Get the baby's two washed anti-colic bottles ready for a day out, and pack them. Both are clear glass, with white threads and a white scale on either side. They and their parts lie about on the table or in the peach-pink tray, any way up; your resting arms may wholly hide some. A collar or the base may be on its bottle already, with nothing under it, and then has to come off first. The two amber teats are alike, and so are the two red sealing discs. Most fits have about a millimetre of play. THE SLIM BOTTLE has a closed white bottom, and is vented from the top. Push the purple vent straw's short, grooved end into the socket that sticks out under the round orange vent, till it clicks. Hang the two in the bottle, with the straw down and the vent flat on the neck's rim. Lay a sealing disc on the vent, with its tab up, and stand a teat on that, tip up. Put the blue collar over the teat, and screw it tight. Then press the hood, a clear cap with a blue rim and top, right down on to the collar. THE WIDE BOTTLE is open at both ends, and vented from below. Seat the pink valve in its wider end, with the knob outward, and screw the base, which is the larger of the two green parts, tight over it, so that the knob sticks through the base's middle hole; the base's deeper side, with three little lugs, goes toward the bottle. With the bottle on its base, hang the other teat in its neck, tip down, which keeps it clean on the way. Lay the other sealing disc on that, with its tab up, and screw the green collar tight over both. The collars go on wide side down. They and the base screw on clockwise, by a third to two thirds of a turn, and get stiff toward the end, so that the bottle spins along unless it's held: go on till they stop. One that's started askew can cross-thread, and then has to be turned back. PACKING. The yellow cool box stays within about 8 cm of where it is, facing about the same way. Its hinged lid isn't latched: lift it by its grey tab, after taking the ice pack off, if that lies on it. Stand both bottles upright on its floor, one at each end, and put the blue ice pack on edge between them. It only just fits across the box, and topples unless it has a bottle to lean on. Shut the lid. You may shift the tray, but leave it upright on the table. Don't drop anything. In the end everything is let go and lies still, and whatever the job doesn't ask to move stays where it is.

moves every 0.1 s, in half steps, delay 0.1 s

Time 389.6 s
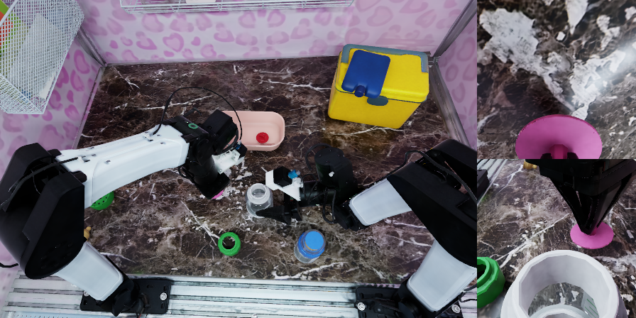C562 R499654308405531499502511599066 L472656317504600500564498423010

R483460495466500499490 L486424439516516501500
R483466493466500499490 L480434434516514503500
R481460495469498501490 L478434436518514503500
R480456499471498503490 L480432438518514501500
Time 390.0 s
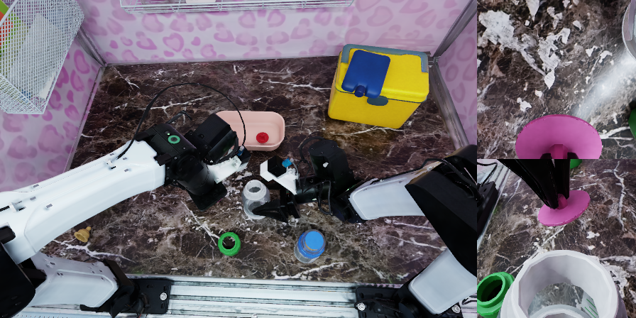C562 R498653307406534493504531595066 L473642308507599509555504417010

R478458498471498503490 L481428440520512499500
R478460496471500503490 L479430440520510499500
R478462496473498504490 L481432442520510499500
R478464496473498502490 L480428446523508498500
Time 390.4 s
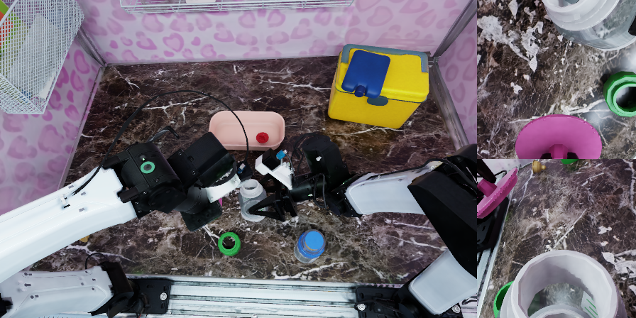C562 R496652306407534487505548588066 L474632297511598518545511411010

R478464498473500502490 L484422449523508498500
R478468498473500502490 L485420455523506496500
R479472495465500500490 L483422457523506494500
R477472494462500498490 L480424458523504494500
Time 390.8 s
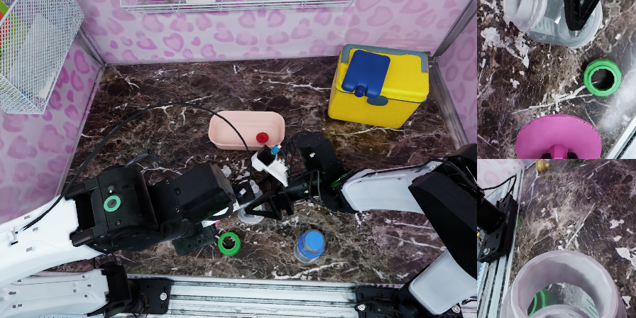C562 R494651305408534482508562578066 L475622287515595526535519408010

R475474494456498497490 L479436468521502495500
R473476492452498494490 L479448480519498495500
R475480490451500492490 L476468496513492496500
R476478486451500492490 L477478504511490498500
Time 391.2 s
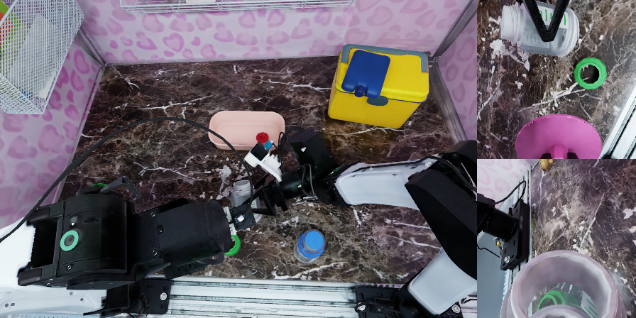C562 R492650303409533475512578562066 L475614280518593532528526408010

R478478486451500492490 L482480509507490495500
R478476488451500490490 L487480508507492493500
R478474488451500490490 L489482508505494493500
R478474486451500490490 L489482508505494493500
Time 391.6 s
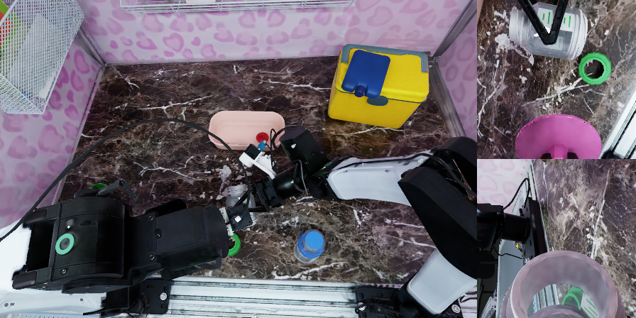C562 R489650301411533468519590540066 L474613280517593534529528409010

R478474484449500488490 L491484507505496495500
R478474484449500488490 L495490503503496496500
R478472486450500486490 L498496502
R480472485452500486490
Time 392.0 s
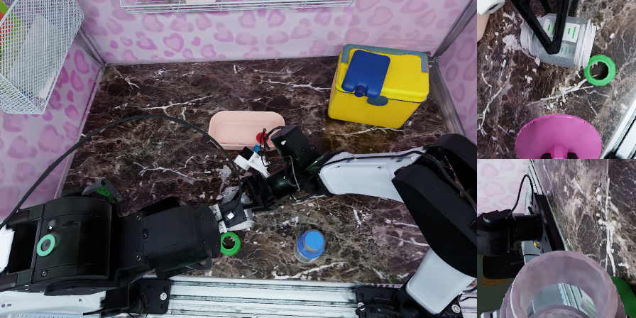C562 R487649298413531461528595515066 L473611281518592536532529410010

R480472485452500486490
R482472483450500486490
R481470483450500484490
R480468485450500484490
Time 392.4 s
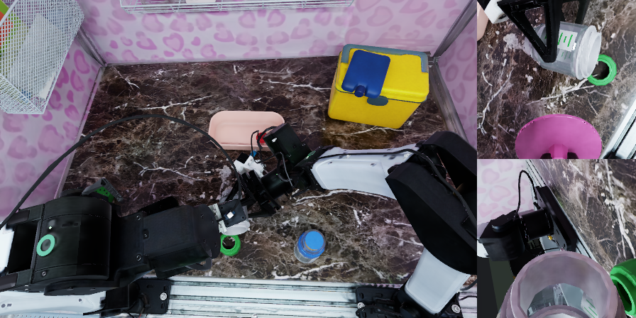C562 R485647296416529455537592491066 L472611281518592536533529410010

R481466483452500484490
R482468483450500482490
R482468483450500482490
R482466483451500480490
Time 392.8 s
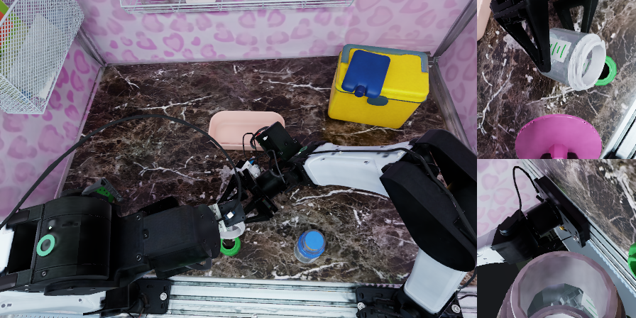C562 R483645294418527450547583469066 L472611281518592536533529410010

R483466481451500480490
R485464481451500480490
R485466481451500480490
R485464481451500478490
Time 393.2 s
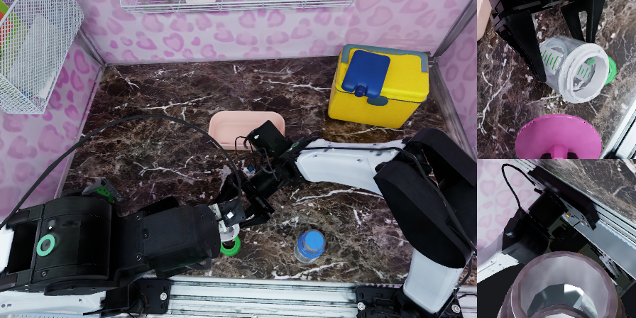C562 R481642291420525445555566450066 L472611281518592536533529410010

R485464481451500478490
R485462481451498478490
R486464484453498478490
R486466484455498479490
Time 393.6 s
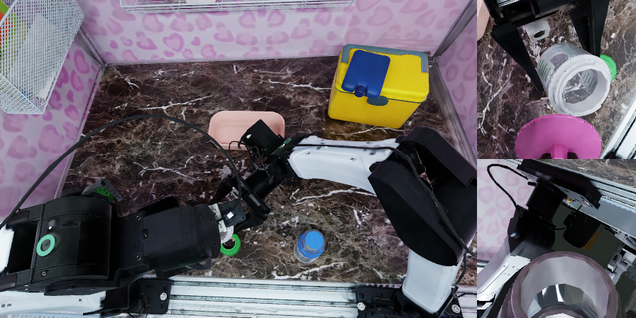C562 R480639289423522440562546436066 L472611281518592536533529410010

R490468484462500484490
R490468484464500484490
R490466484466498484490
R490468488469498489490
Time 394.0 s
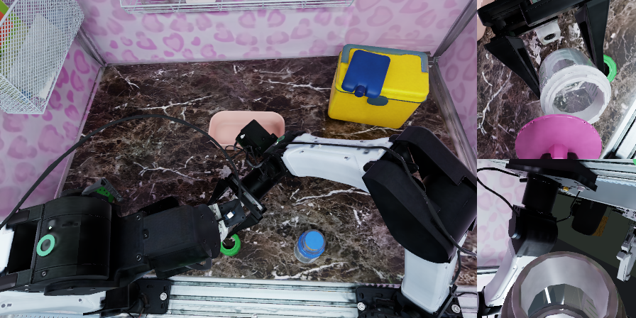C562 R478637287425520437566527429066 L472611281518592536533529410010

R489470490475498492490
R495476491483498495490
R495478493488498500490
R494478497493498503490
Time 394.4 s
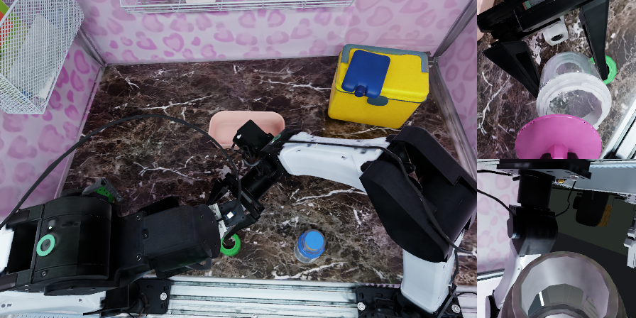C562 R478636286426518436567515427066 L472611281518592536533529410010

R494478497495498505490
R494478497497498506490
R494482497497498506490
R496486499
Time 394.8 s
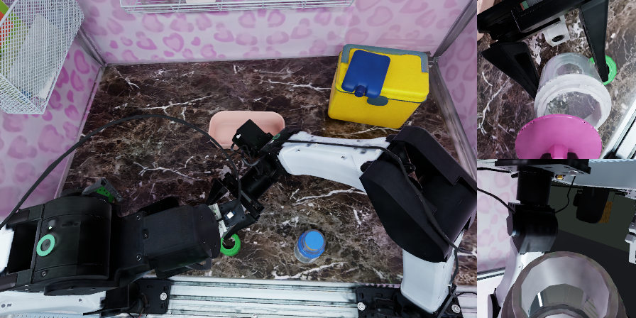C562 R477635286426517435567514427066 L472611281518592536533529410010

R498490500
R498494502
hold
hold
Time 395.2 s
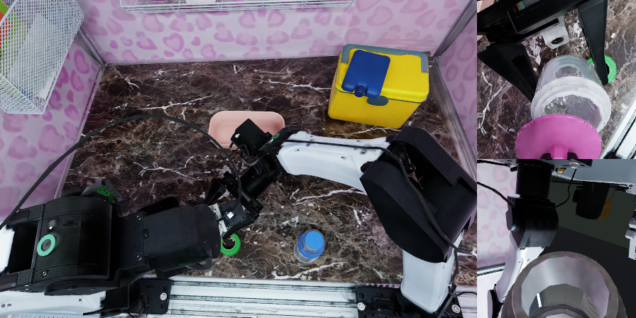C562 R477633286426515435567513427066 L473611281518592536533529410010

hold
L502508498
L502516498
L500518498
L500524498500502498500
L501524496
L501522496
L503518496
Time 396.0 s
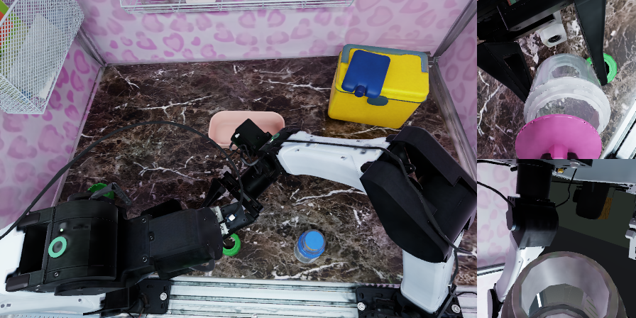C562 R477633286426515435567514427066 L472614281517592536532529410010

L503516496
L502512498
L500508498
L500506500
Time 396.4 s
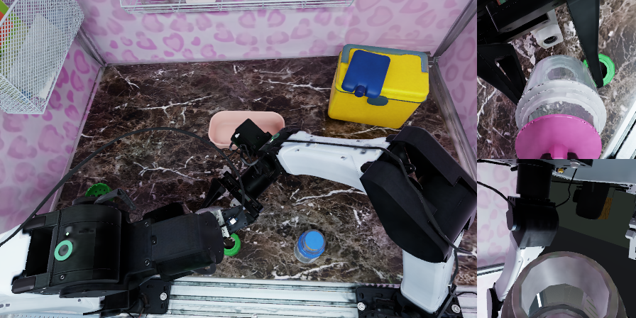C562 R477633286426515435567514427066 L473616280518592536531529410010

L498506500
L498506500
L498506500
hold
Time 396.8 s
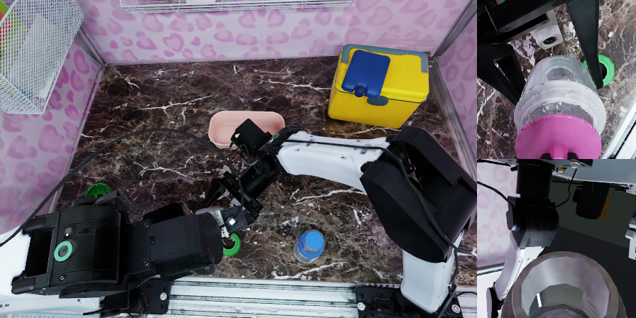C562 R477633286426515435567514427066 L473616280519591536532529410010

hold
hold
hold
hold
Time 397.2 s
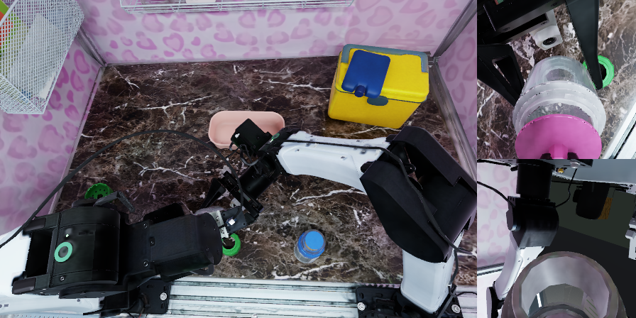C562 R477633286426515435567514427066 L473616280519591536532529410010

hold
L500504502
L501508504
L501512504
L503512507
L503510505
L505508507
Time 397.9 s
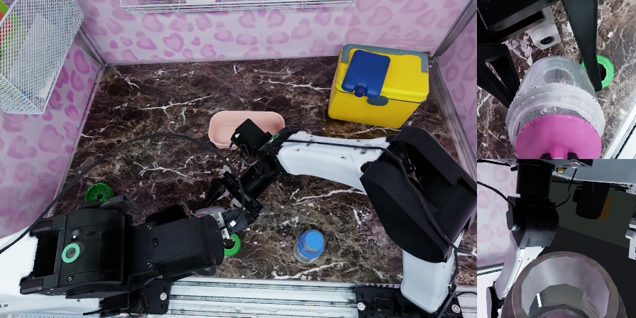C562 R477633286426515435567514427066 L473618280519591536532529410010

L505508507
L505510507
L503510507
L503508505
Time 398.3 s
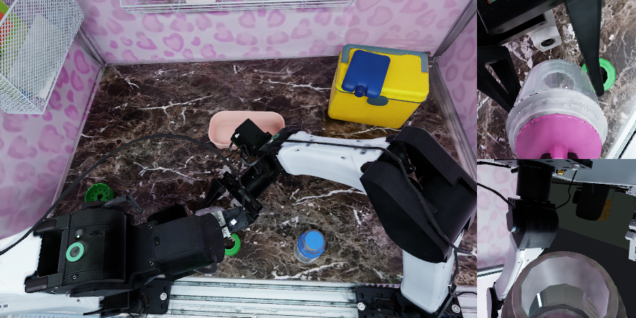C562 R477634286426516435567514427066 L473619281520591536533529410010

R500496498 L504506503
R500496498 L502504502
R500496498 L502504502
R500496498 L502504502
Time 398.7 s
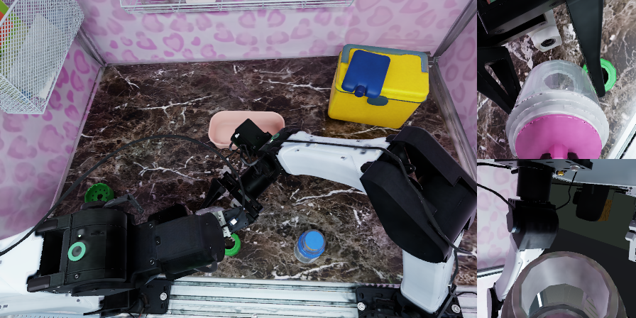C562 R477634286426516435567514427066 L473620281520591536533529410010

R502496498 L502504502
R502496498 L502504500
R502496498 L500500500
R502496498
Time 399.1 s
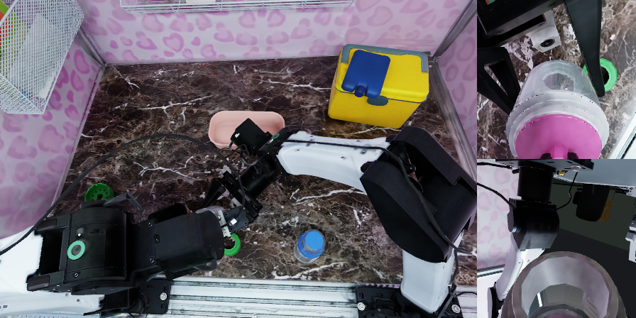C562 R477634286426516435567514427066 L473620281520591536532529410010

R500496498
R500496498
R500496498 L500500500500500500516
R500496498 L500500500500500500516
L500500500500500500510
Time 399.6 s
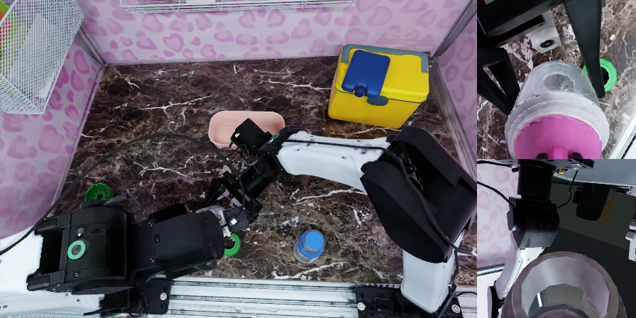C562 R477633286426515435567515427066 L473620281520591536532529410020

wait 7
L495486493
L492472489
L489458482
L489450482
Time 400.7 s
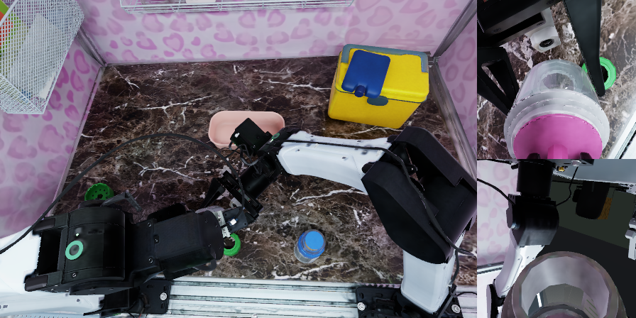C562 R477633286426515435567515427066 L473618281520591536531529409025

R502504502 L486458486
R502504502 L483470491502494502500
R502504502 L484482497502494502500
R502504502 L488488500504494503500
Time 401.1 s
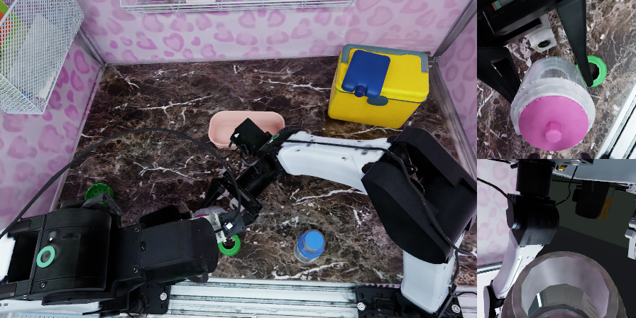C562 R477633286426515434567515427066 L473613278521591534531527409025

R502504502 L491488503
R502504502 L493488503
R502504502 L495486503
R502504502 L495486503
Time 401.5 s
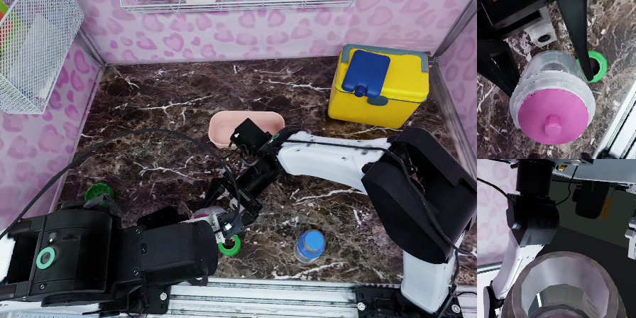C562 R477633286426515434567515427066 L472613278519592535531528409025

L497488504
L497494504
hold
hold
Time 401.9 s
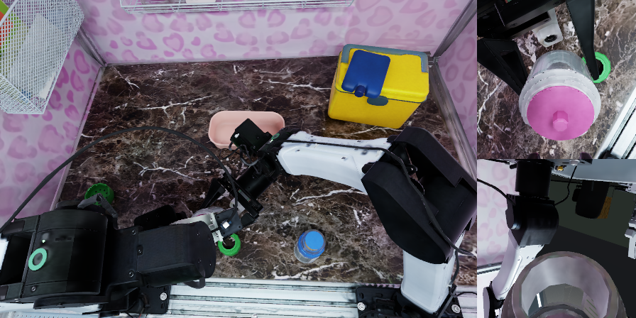C562 R477633286426515434567514427066 L472612278519591536532529410025

hold
hold
hold
hold
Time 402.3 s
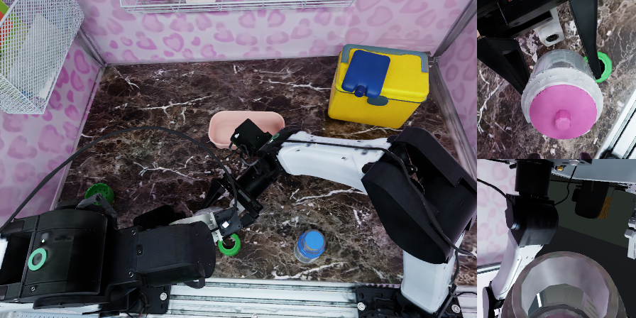C562 R477633286426515434567514427066 L471612278519591537533529410025

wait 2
L485488508496502501540
L469476515494502501540
L444482523491502505536
L425496526487504506516
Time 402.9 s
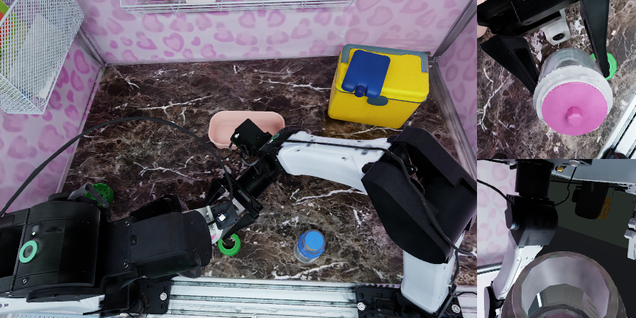C562 R477633286426515434567514427066 L469609281519591537535529411068

L439506512487508506508
L442522509485514508500
L442540507482518511500
L430548517480514511500
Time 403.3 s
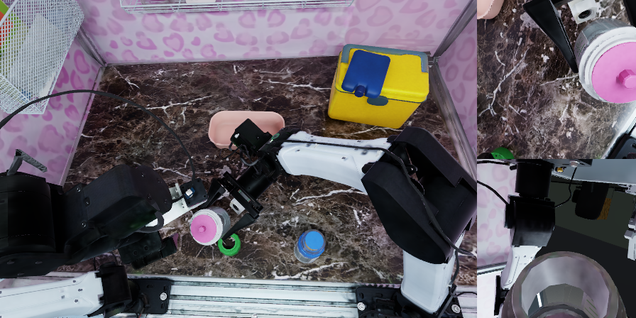C562 R477633286426515434567514427066 L459608286516593534538526411080

L455534505485516506500
L463532504485522504500
L460538508484524501500
L442546519481516503500
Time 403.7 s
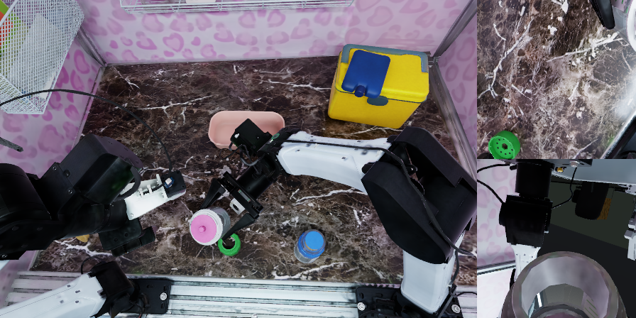C562 R477633286426515434567514427066 L448613291511595528538522410080

L464534512488520498500
L473530514490526496500
L469534519489526494500
L451540529486520496500
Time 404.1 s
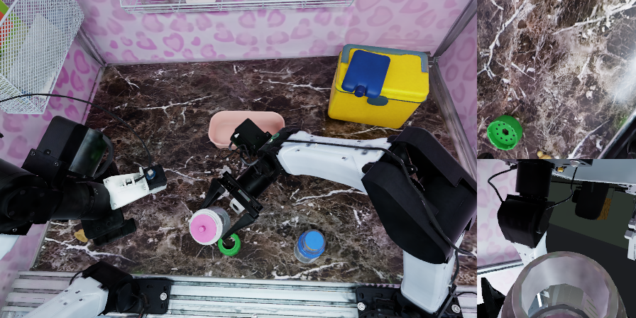C562 R477633286426515434567515427066 L437617294507597522538517409080

L468532521491520494500
L474534524491524494500
L467536527491522494500
L450540532491516494500
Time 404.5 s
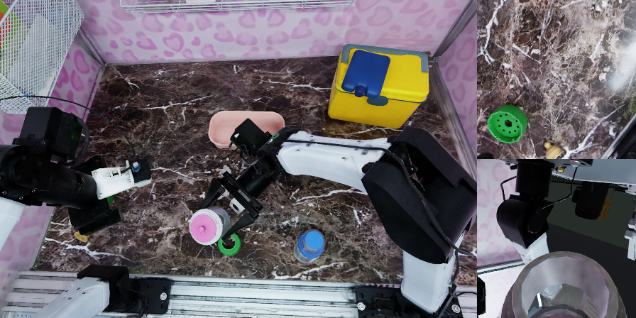C562 R477633286426515434567515427066 L428622299505599514537511408080

L468534525493516495500
L468534525495518495500
L461534528495516495500
L446540534491512494500
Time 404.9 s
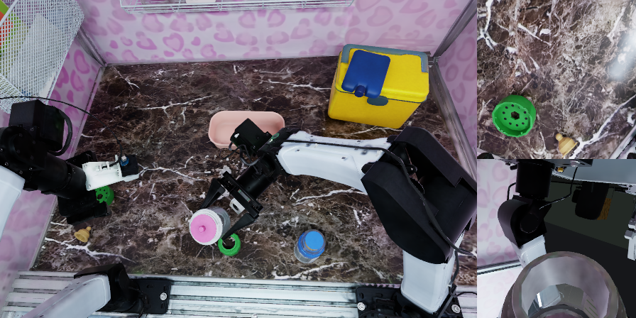C562 R477633286426515434567515427066 L418626303503600509535507406080

L463532528495512495500
L462528532497512495500
L454526535498510498500
L437532538494508499500
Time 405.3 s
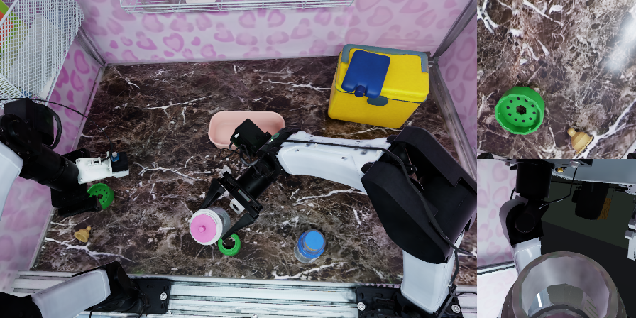C562 R477633286426515434567514427066 L410632307503600502533501406080

L452526531496508499500
L457528529498508502500
L459530526500508502500
L457536526498506500500
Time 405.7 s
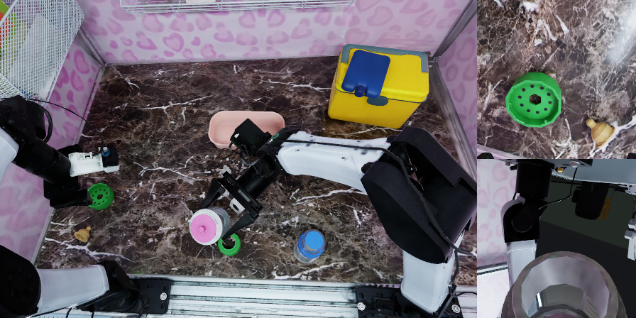C562 R477633286426515434567514427066 L401637312501600498533498405080

L466532521
L475526518500506498500
L479522515500504498500
L482522513
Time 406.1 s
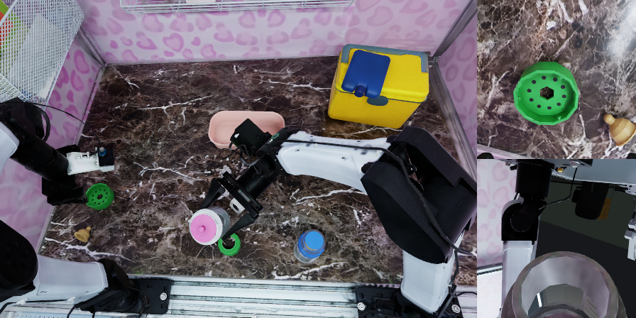C562 R477633286426515434567514427066 L396642315500600496532496405080

L486522510498504498500
L489520508
L493514505
L495514503
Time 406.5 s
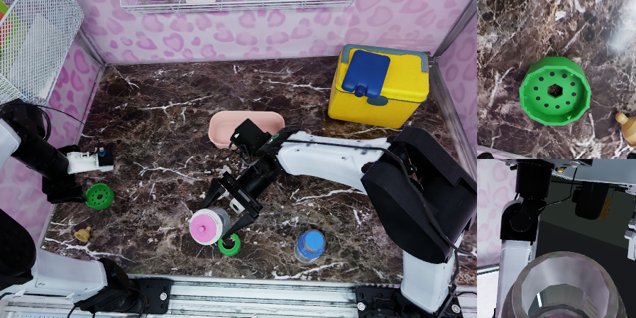C562 R477633286426515434567514427066 L393645317499600495531495405080

L498518502
L500522500
L502522498
L505520493497502493500
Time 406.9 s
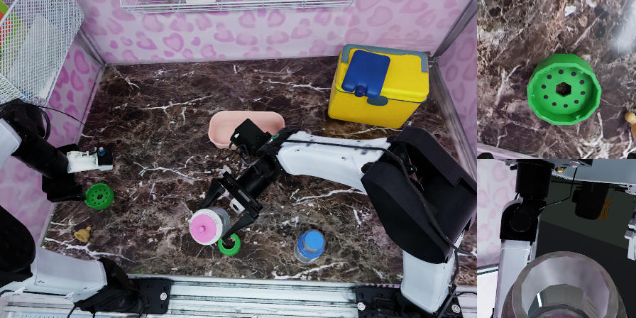C562 R477633286426515434567514427066 L392645318498600496531497405080

L508518489497502493500
L508518487495500493500
L510516487495500491500
L510516487495502491500
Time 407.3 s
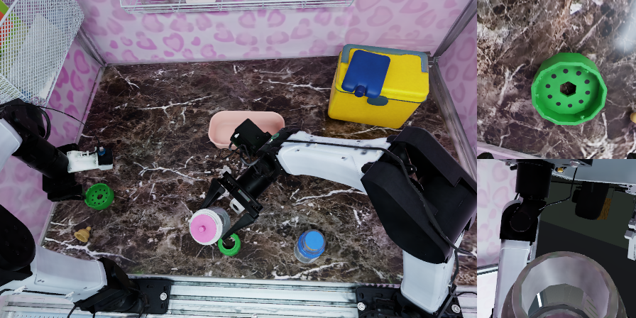C562 R477633286426515434567514427066 L391646319497600497531498405080

L510514489497502493500
L509508493499502494500
L508502499
L506500503
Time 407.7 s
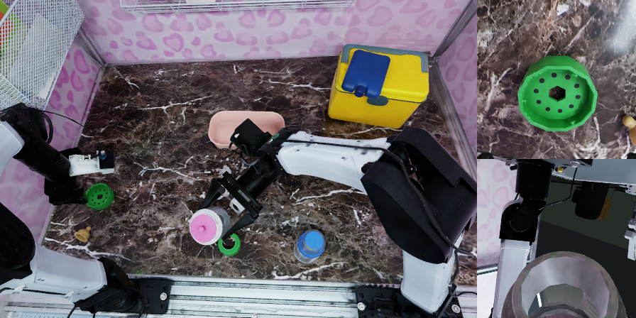C562 R477633286426515434567514427066 L392648317499600494530495405080

L504498503
hold
hold
hold
